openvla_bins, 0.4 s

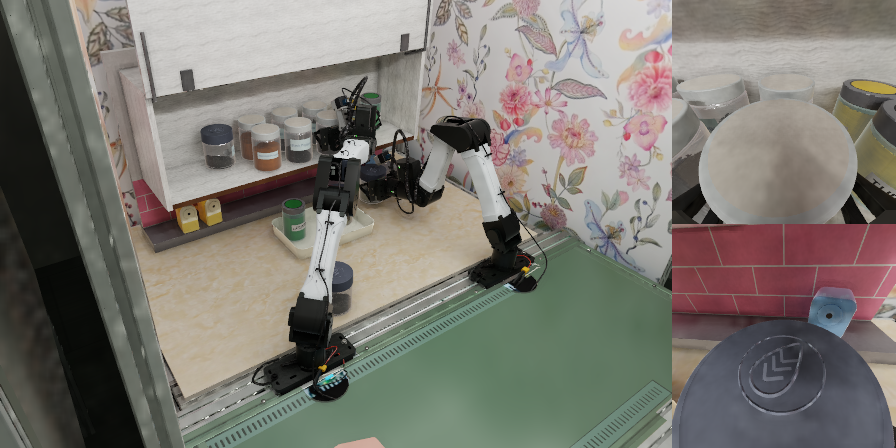R 119 -134 1699, -62 -20 76, 77 -33 54, 84. L -17 -277 1537, -55 -32 77, 83 -30 47, 91. Camera 866, 0 -84 -54

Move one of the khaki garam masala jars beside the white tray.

146 133 104 129 128 130 180 146 140 103 128 130 127 255
